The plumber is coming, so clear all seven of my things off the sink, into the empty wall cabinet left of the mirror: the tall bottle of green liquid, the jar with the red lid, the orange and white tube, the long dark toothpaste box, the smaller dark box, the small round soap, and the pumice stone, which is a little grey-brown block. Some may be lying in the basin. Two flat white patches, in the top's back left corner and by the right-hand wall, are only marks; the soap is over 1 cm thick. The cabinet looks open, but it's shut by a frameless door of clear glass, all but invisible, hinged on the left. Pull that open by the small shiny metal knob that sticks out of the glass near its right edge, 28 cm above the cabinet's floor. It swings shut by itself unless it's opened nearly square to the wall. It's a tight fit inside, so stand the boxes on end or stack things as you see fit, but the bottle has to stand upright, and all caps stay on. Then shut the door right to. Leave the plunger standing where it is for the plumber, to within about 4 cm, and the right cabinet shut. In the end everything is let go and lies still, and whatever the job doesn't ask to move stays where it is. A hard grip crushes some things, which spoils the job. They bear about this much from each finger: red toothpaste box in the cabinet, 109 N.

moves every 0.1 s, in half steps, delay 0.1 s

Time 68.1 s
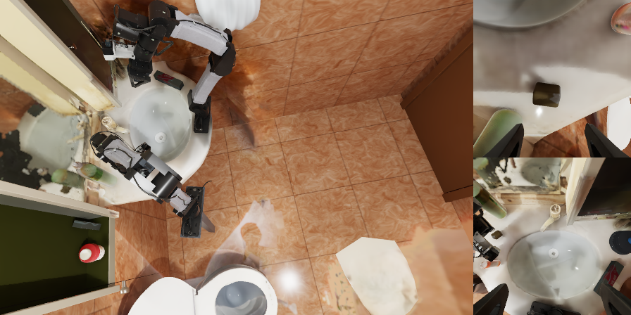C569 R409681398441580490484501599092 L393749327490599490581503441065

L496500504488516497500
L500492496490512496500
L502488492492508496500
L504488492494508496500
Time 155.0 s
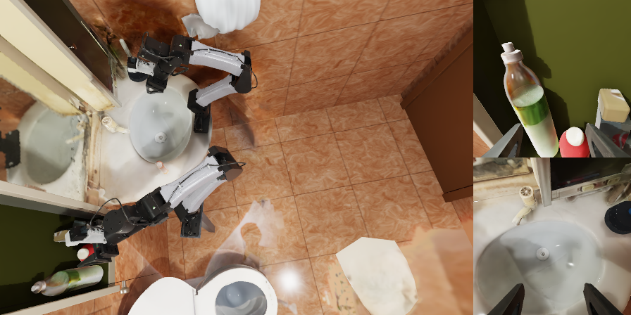C569 R413710408437577503506501600060 L387690253411519459462519591067

L563610673513588441500
L559610677515592447500
L552612672518594451493
L550612668520594455493
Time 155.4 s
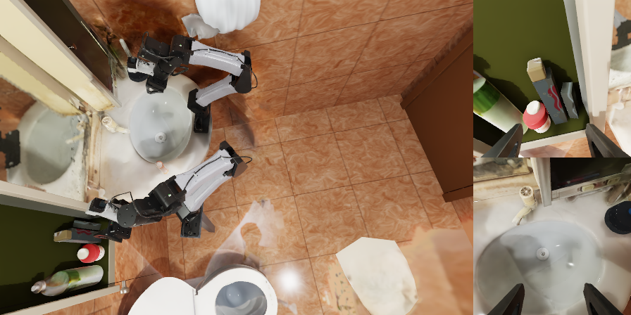C569 R413710408437577503506501600060 L395698277407536497508529596064

L552602664522596463493
L554596662522600465500
L557600649526598467500
L561604645528598465500
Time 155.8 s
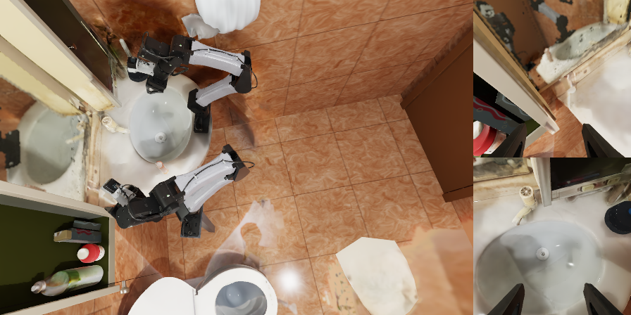C569 R413710408437577503506501600060 L398704294415543531546529584059

L571604639530596466500
L581600634530596468500
L588594626531594470500
L596586619531594472500
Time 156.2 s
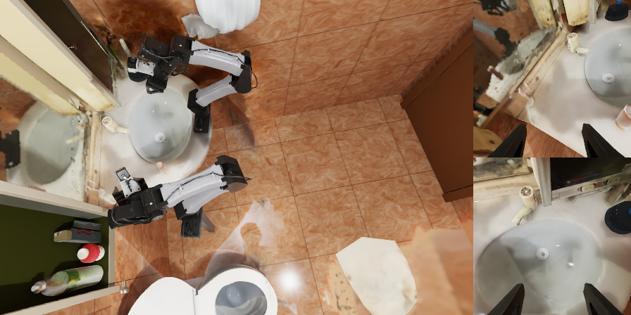C569 R413710408437577503506501600060 L402717313447547570584523548059

L600580611533588470500
L601572601532582468500
L596562583528568465500
L589550568526556465500
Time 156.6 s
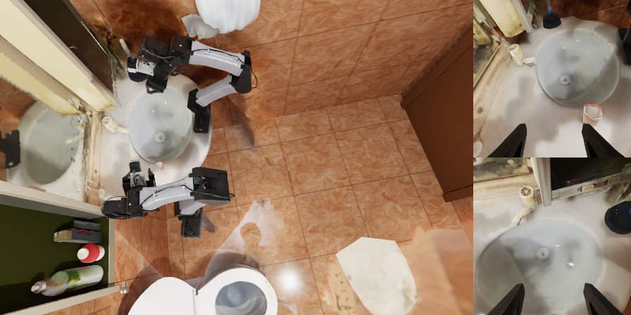C569 R413710408437577503506501600060 L409729327482545587598516511059

L578532546522538465500
L574524534518526461500
L565512519516514461500
L561506513514508461500
